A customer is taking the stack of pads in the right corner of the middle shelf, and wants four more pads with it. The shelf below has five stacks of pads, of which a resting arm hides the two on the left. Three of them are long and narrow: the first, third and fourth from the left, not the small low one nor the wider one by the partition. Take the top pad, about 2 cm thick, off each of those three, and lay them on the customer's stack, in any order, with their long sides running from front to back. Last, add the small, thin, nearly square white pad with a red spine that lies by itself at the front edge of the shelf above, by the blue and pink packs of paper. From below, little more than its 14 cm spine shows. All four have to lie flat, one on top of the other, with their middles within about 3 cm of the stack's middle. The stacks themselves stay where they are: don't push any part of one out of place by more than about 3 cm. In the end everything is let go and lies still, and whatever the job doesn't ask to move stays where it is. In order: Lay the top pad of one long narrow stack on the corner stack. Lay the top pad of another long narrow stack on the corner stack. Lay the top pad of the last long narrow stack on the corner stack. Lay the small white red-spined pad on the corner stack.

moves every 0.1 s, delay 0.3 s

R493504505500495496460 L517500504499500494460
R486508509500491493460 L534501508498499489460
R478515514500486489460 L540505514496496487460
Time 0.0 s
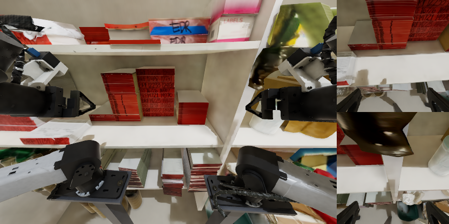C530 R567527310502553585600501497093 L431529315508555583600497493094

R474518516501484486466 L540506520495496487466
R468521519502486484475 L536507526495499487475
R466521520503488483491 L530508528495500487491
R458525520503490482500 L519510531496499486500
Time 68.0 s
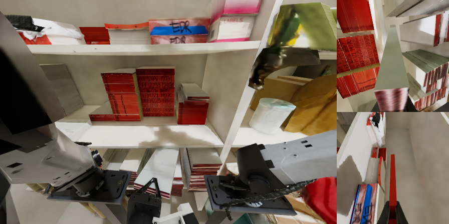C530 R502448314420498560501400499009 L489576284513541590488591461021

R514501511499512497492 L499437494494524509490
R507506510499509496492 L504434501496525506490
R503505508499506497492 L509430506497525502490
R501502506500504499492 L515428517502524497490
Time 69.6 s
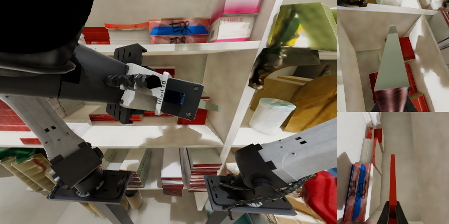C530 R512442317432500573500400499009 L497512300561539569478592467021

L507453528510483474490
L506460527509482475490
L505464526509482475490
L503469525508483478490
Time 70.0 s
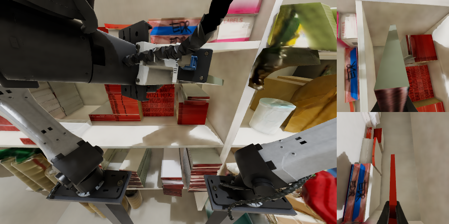C530 R512442317432499573500400499009 L500504308560523576489597479021

L503474525508483480490
L503478523508485483490
L502480519507487484490
L501477515506489483490
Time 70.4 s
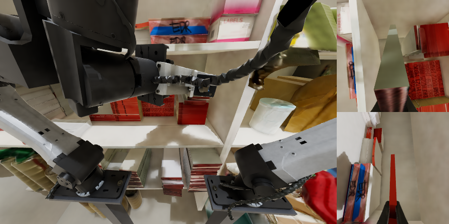C530 R512442317432499574500400499009 L503506315551513585490599491021

L500474513505490482490
L499472510504492481490
L498471508503493480490
L496468505501495478490
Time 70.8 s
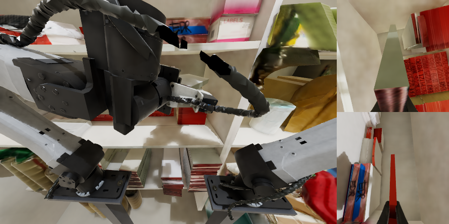C530 R512442317432499574500400499009 L505513322540507591481598501021

L496467504500496477490
L496467503500496477490
L496468502500497477490
L496469502499497478490
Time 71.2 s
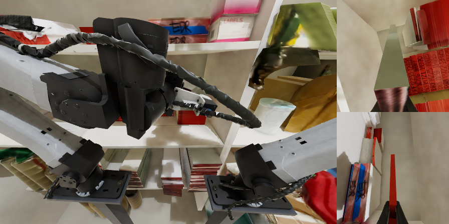C530 R512442317432499574500400499009 L506515324537504593478597504021

L497470502499497478490
L497471502499498479490
L498472501499498480490
L500474500499499482490
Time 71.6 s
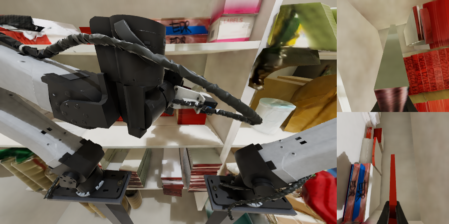C530 R512442317432499574500400499009 L506514324536503593479598504021

L501478500499500484490
L501484499499501487490
L501492499500502491490
L502495499500502494490
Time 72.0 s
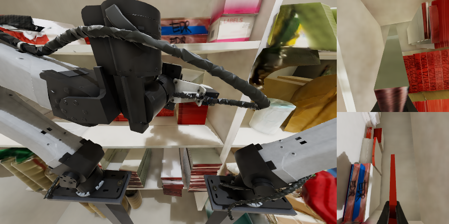C530 R512442317432499574500400499009 L505510325533501594488599503021

L502498499500501496490
hold
L502502499
L501503499
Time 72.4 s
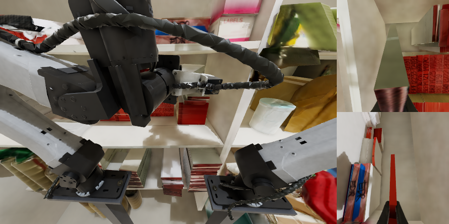C530 R512442317432499574500400499009 L504506325533498594498600502021

L501503499
L501503499
L501503499
L501503500
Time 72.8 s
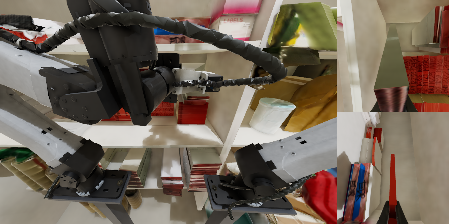C530 R512442317432499574500400499009 L505506325533498595499600502021

L500503500
L500503500
L505512510499496499490
L510520521498492496490
L520523535498487495490
L525518543499484494490
L530509548500484492490
L533497551502484489490
L532497547502486489490
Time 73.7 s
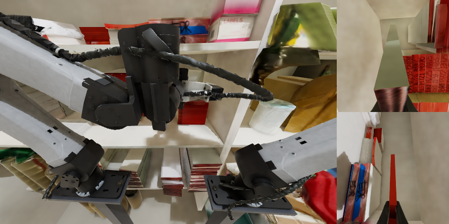C530 R512442317432499574500400499009 L509515332523501597493600501021

L530504542502488492490
L528511527500492495490
L528515516499495497490
L518511510498498495490
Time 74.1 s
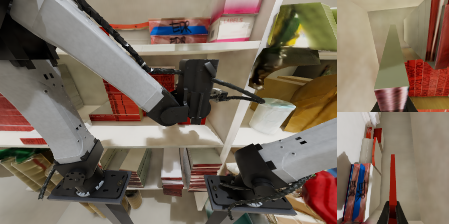C530 R512442317432499574500400499009 L521522348506501600492600499021

L510509510498499495490
L503509510498499495490
L501510513498498495490
L500510510499498496490
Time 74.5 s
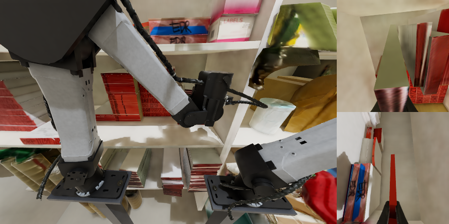C530 R512442317432499574500400499009 L530528353504503600492600498021

L499508507500497497490
L499505505
L499504504
L498503504500498501540
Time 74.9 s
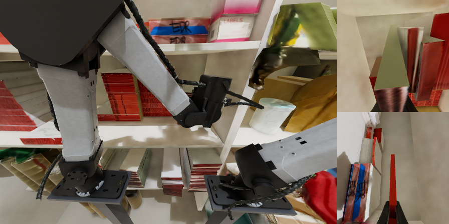C530 R512442317432499574500400499009 L530532355504504600496600496021

L498503504499498501540
L497503504499498501540
L497504503499498502535
L497505503499498503530
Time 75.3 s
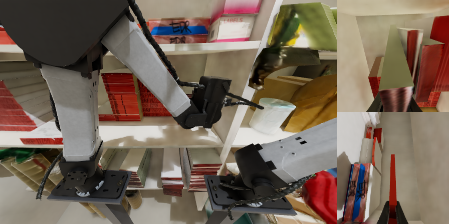C530 R512442317432499574500400499009 L531532355504504600498600496043

L498505502499498504514
L499505501499499504500
L499505500499499503500
L499505500
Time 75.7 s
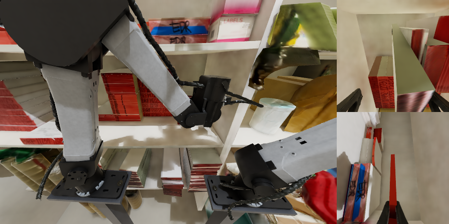C530 R512442317432499574500400499009 L530531356504504600500600496092

L499504500
L499502500
L499510499
L499518499498499499500
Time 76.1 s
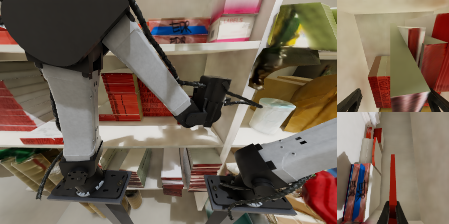C530 R512442317432499574500400499009 L530532356503504600497600496093

L497518488498501499500
L495514476499503499500
L493507466499506500500
L495498460500508499500
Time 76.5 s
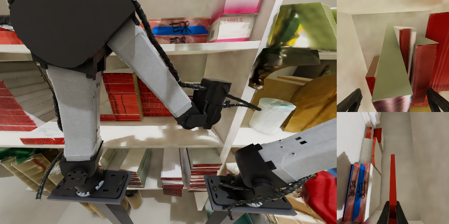C530 R512442317432499574500400499009 L530535356502505600496600495093

L494483466501508497468
L494475474501508496468
L494464490501506496482
L495456501500506498500
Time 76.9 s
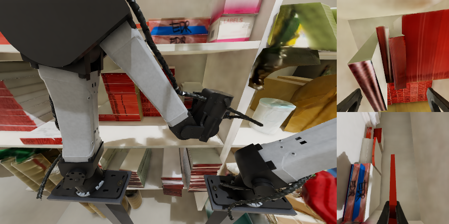C530 R512442317432499574500400499009 L529540347507507599492599493086

L498465503500505499500
L501476501500505500500
L502490499500504501500
L502496498500503503500
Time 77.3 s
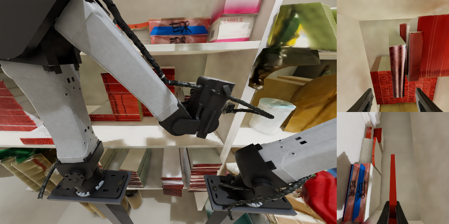C530 R512442317432499574500400499009 L527531344512506599497600494062

L501495498500503501500
L501494498
L500494499
L500494499
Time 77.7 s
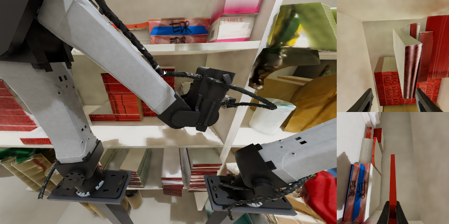C530 R512442317432499574500400499009 L527528345513506599496600494062

L499496499
hold
hold
hold
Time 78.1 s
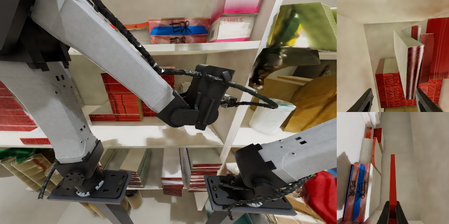C530 R512442317432499574500400499009 L528526345516507599496600494062

hold
L502506504500496501500
L504510508500493503500
L509509514500496501500
L511507519500498500500
L508504522
L509501522
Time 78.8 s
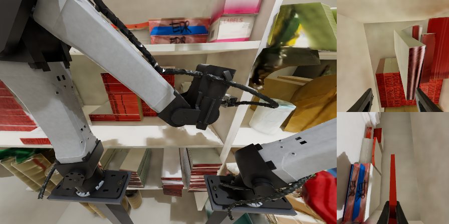C530 R512442317432499574500400499009 L528527345514506599495600494062

L510501521
L509502520
L508502516
L507501514
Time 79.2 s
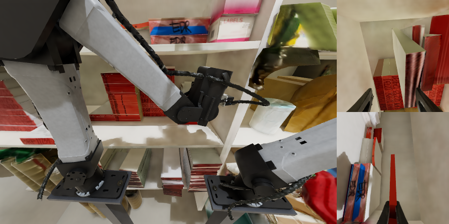C530 R512442317432499574500400499009 L529528351512507599494600494062

L507500513
L507500513
L506500513
L506501511
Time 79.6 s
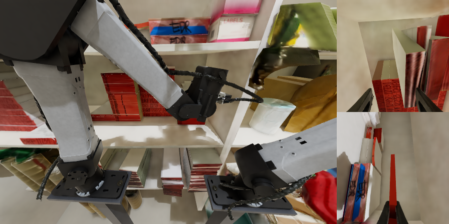C530 R512442317432499574500400499009 L530528355512507599494600494062

L505500510500499499500
L505498509
L505499508
L504502507
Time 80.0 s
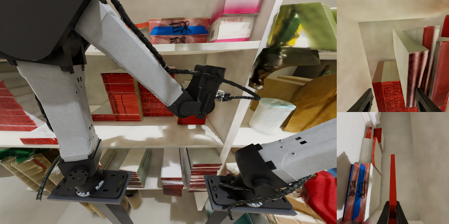C530 R512442317432499574500400499009 L530527357513507599495600494062

L504504505
L504504505
L504504505
L504504505
